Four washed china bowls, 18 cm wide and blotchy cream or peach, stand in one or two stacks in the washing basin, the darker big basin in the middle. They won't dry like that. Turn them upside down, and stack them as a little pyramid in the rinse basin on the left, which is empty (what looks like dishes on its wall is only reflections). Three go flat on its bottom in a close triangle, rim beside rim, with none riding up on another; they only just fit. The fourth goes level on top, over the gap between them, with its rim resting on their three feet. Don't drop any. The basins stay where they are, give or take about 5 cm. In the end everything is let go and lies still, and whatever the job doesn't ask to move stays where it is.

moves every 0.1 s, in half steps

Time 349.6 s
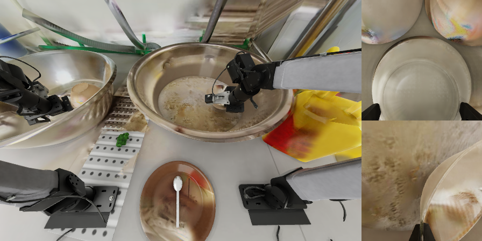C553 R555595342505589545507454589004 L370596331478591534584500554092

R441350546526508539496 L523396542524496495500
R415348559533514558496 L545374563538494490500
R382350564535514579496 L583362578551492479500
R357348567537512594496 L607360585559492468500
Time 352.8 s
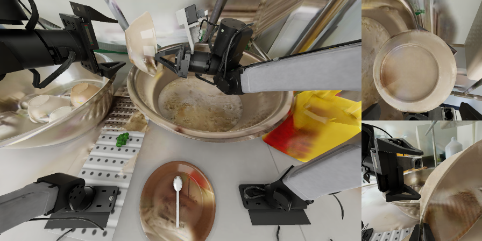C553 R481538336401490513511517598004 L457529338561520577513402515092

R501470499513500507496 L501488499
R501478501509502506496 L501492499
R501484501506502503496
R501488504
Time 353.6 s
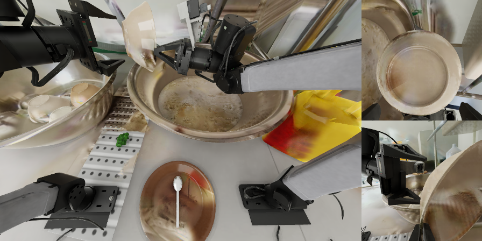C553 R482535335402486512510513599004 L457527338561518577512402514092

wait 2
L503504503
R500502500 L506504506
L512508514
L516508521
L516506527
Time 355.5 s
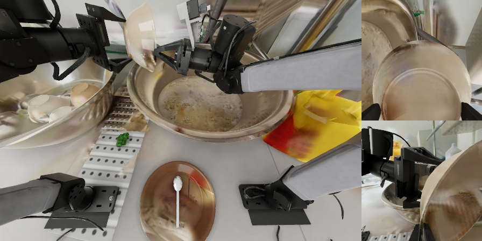C553 R482535336402487512511513599004 L459531348561520577512402515092

L497494503
L497494503
L496496504
L497496503
hold
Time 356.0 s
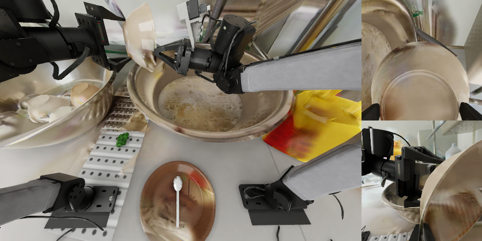C553 R481535336402487512511513599004 L458530348561519577512402514092

hold
hold
L500498500500500500460
L500498500500500500460
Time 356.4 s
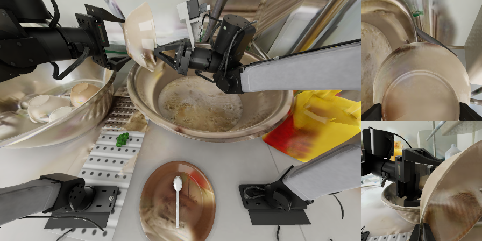C553 R482535336402486513511512599004 L458531348561519577512402515087

L501496499501500501460
L501498499501500501460
L501498499501500501460
L500498500
L500498500
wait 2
R500500497499498501531
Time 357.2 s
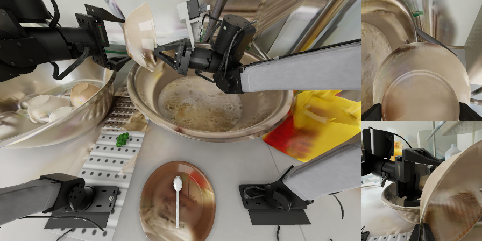C553 R482535336402486513511512599008 L458531348561519577512402515087

R500500497499498501531
R500502500497498500522
R499510501 L500490500
R499514501494498497500 L500488500
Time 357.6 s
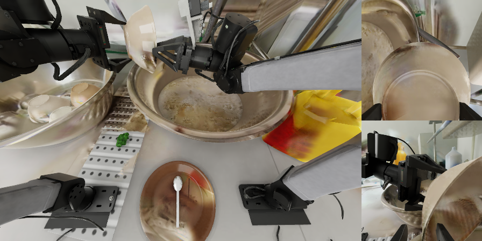C553 R482534335402484512511510599034 L458532348561521576513402516087

R497512503494498497500 L500488500
R504514501494500497505 L487488504503496503490
R511514503494500497505 L475490512503492508490
R527516501494500497517 L441492521502486524490
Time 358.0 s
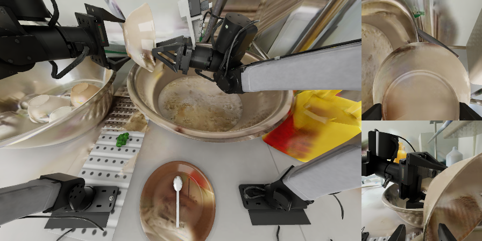C553 R482534335402485511509510599042 L457530349560521577515402514087

R544520498494500497515 L410500532498478537490
R561522495494500497527 L375512534491472552490
R573520496496502499520 L359524527485470564490
R569518495497500500525 L346542515477472570490
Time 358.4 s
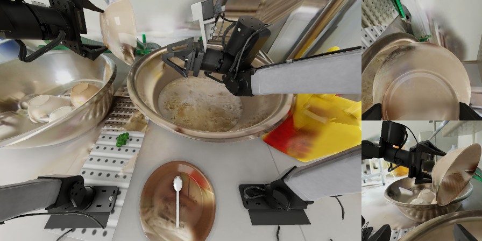C553 R490535334402486512510511599075 L439526355542532585535408517087

R564518492497500500515 L342554505468474573490
R547516492497498500513 L336576499460478573490
R535516492497498500506 L333590497456482571490
R521514495 L330608491450488569490
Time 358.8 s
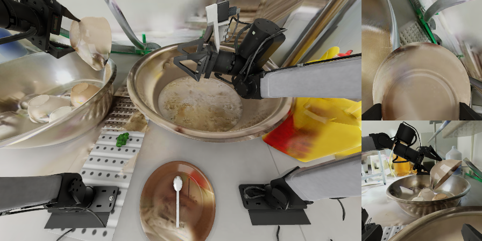C553 R497536333402485511510511599090 L416530358519550585557424532086

R513514498 L330616488444492566490
R510514501 L333616477441498560490
R509514503 L335614468437502556490
R510514504494502497500 L339612450434508550490
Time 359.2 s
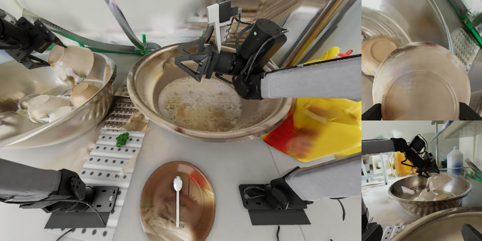C553 R497536332402484510508510599090 L386547359493573568575459552086

R510516504494504497500 L345612439431510545490
R507514504494504497500 L367608430434512536490
R504512504 L389604428437514528490
R501508504 L430586437449512518490
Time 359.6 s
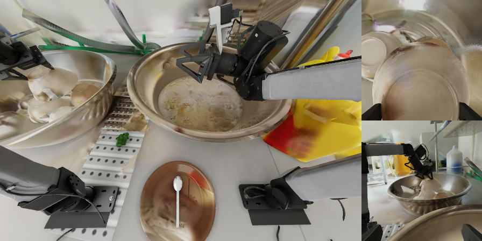C553 R498536332402485510509511599090 L363561353480586547582489556086

R501508504 L458568448461510509490
R500508503 L485548461473506505490
R499508501 L498538467480504500490
R499506501 L502536472483500497490
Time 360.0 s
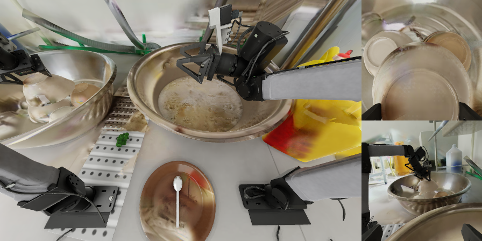C553 R498537332402486511509512599090 L360564351477588541585497553086

L502536472483498495490
L502536472484496493490
L504536473484496493490
L504536473484496493490
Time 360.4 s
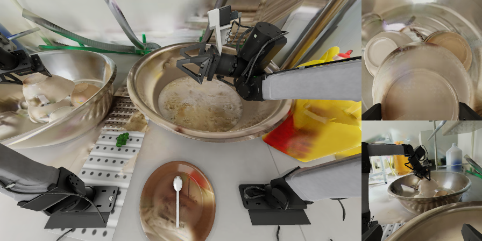C553 R498538332402486511509513599090 L359565351477588541585498552086

L504536473484496493490
L504534476487496493490
L507528482489498495490
L505516489493498496490
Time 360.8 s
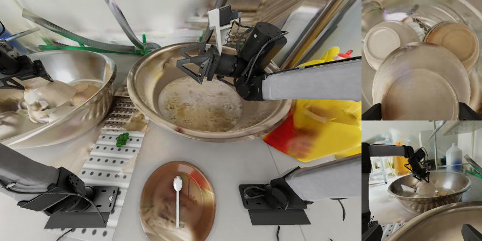C553 R498538332402486511509513599090 L360569348479591535584499554086

L503504497
hold
hold
L500498503
L500496503
L500498503
L500498503
L500498503
L500498503
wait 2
L496500510
L490504516504500501490
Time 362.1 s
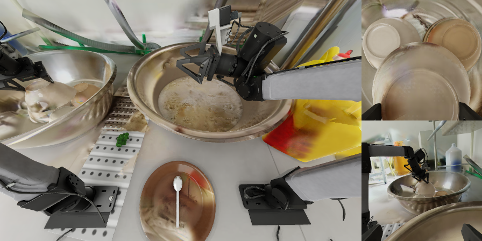C553 R498538333402486511510513599090 L360570348479592534584499554086

L478510531506500503490
L468508541509500506490
L467502543510500507490
L467496543513500510490
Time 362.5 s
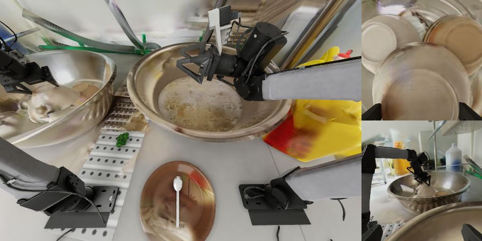C553 R498538333402486511510513599090 L358576351481593532584499554086

L468490539513500510490
L469488537513500510490
L472486532513500510490
L476488524511500508490
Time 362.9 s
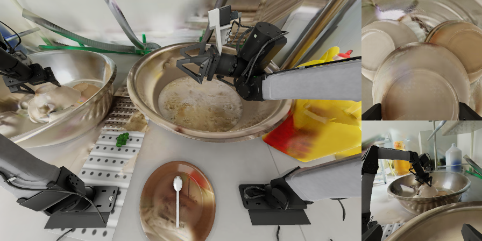C553 R498538333402486511510513599090 L356578353480592533584499554086

L480490520511500508490
L482496516510500507490
L485498513509500506490
L489506509506500506490
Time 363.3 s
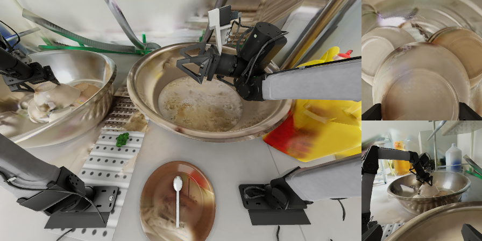C553 R498538333402486511510513599090 L355577355478591536584499554086

L490510504
L490510504
L490504504
L489498506504500504490
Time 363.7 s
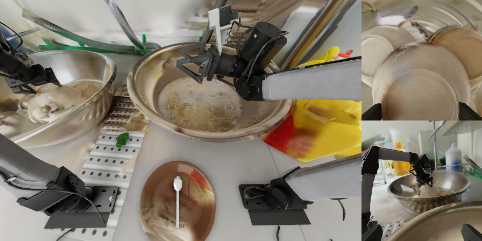C553 R498538333402486511510513599090 L355579355478591536584499554086

L490498504
L490498504
L490498504
L490498504
L492498503
L493500502
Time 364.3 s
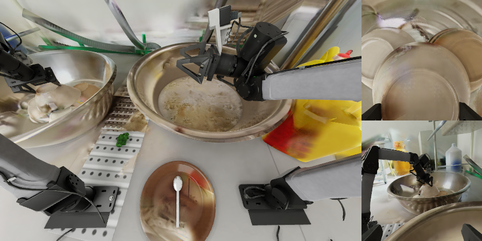C553 R498538333402486511510513599091 L354579356477590537584499554086

L496500501
hold
hold
L500500500501500501514
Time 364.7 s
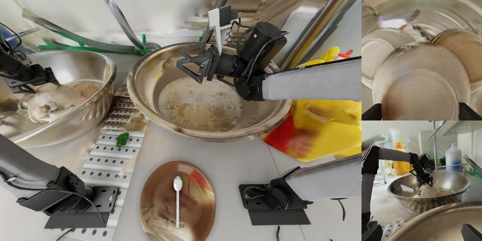C553 R498538333402486511510513599091 L354579356477590537584500554086

L500500500500500500507
L501500499500500500506
L504502496
L507502493
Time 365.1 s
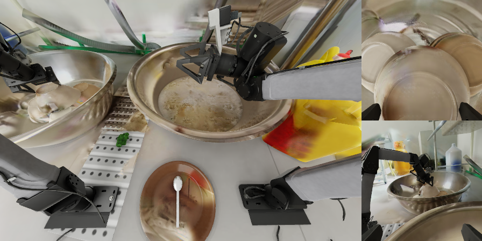C553 R498538333402486511510513599091 L353579357476589538584500554091

L507502493
L507502493
L506502494
L504502493
L506502494
L506502494
L504500496
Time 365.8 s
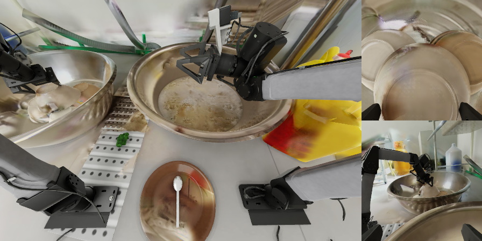C553 R498538333402486511510513599091 L353579356476590537584500554091

hold
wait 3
L499496501
L499492501
L499484501
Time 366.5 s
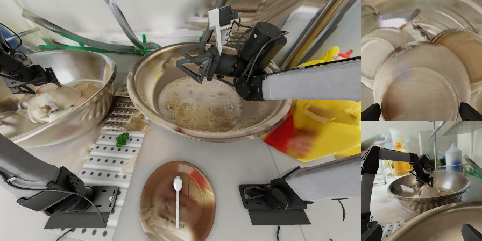C553 R498538333402486511510513599091 L354579355477590536584500554091

L499474501
L499452504
L499436504
L500424500
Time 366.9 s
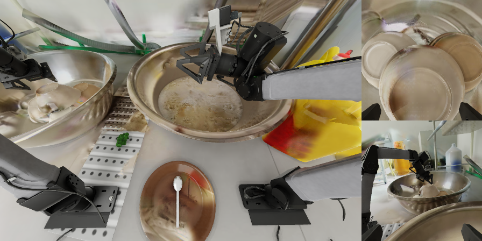C553 R498538333402486511510513599091 L353572356476589538584500554091

L503424494
L508428489
L510436484
L511448483493500496500
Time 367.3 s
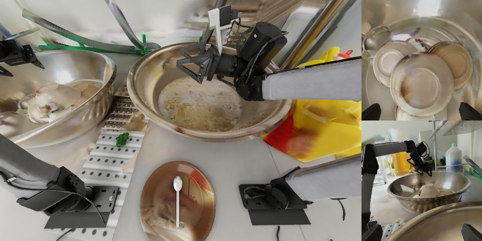C553 R498538333402486511510513599091 L354557355474587541584500554091

L511456483491500494500
L510462484490500493500
L510468484489500492500
L508474483489500492500
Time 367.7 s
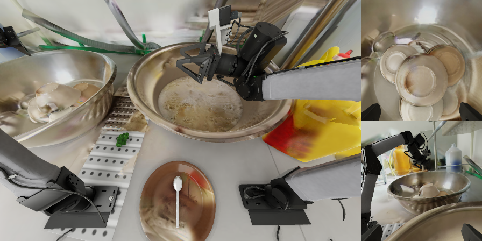C553 R498538333402486511510513599091 L355544354473587542584500554091

L508480483489500492500
L507496484487500490500
L505510486487500490500
L504528487484500490500
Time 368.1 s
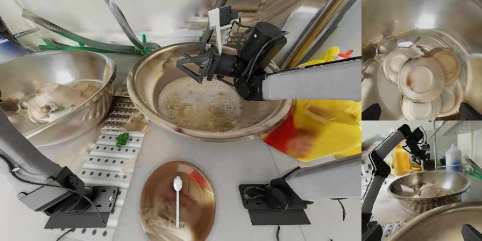C553 R498538333402486511510513599091 L356537353472586544584500554091

L504536487484500490500
L500532492487500490500
L497528497490500493500
L494526500491500494500
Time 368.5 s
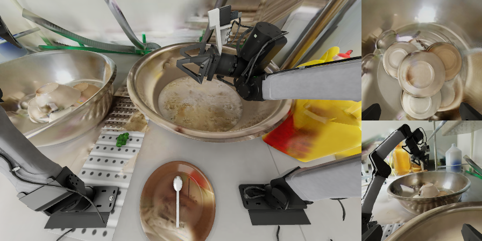C553 R498538333402486511510513599091 L357538351474588541584500554091

L496526501491500494500
L496524501493500496500
L499516499493500496500
L501506496
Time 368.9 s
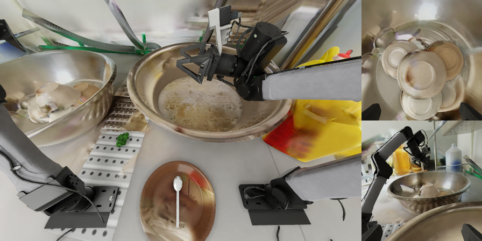C553 R498538333402486511510513599091 L356541353476589539584499554091

L504500493
L504500493
L504502493
L504500493
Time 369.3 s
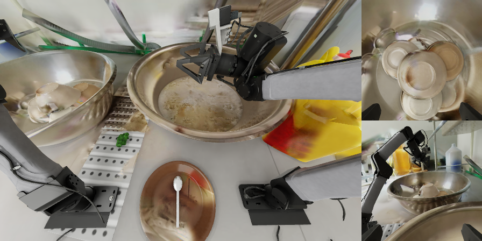C553 R498538333402486511510513599091 L356541353476589539584500554091

L504500493
L504500493
L504502493
L504502493
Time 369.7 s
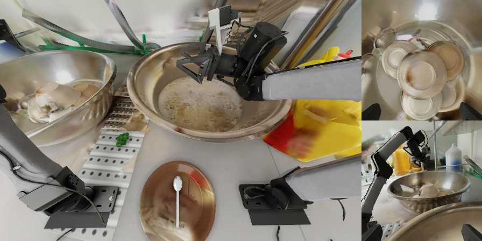C553 R498538333402486511510513599091 L356541353476589539584500554091

L504502493
L504502493
L504502493
L504502493
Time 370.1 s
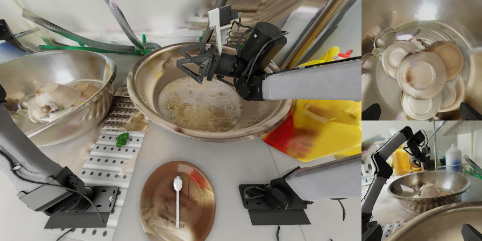C553 R498538333402486511510513599091 L356541353476589539584500554091

L504502493
L504502493
L506502494
L504502493
L504502493
L506502494
L504502493
done
